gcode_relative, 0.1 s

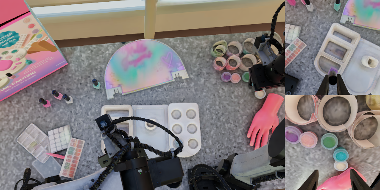R 258 -371 56, -2 2 -100, 8 -100 -2, 52. L 113 53 117, 48 19 -86, 39 -92 2, 14. Camera 56 -4 815, 25 -2 -97, -9 -100 0

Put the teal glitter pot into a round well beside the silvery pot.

T1 G91 G1 X0.5 Y-0.9 Z-2.3 A0.0 B0.1 C-0.2 S52.9
T2 G91 G1 X-0.6 Y-0.1 Z-3.2 A0.0 B0.0 C0.0 S8.1
